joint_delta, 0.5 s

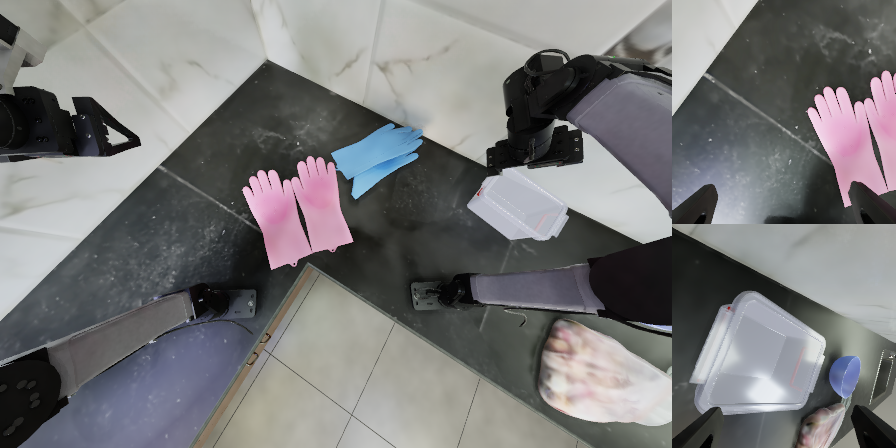R joints -6 93 78 -70 45 4, 288 -457 192, -1 -70 -71, -21 -69 69, 91. L joints 13 76 99 -84 7 10, 272 357 318, 47 0 -88, 3 -100 2, 92. Camera 55 5 566, 28 -3 -96, -4 -100 2

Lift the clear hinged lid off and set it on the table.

R286402455561267032501
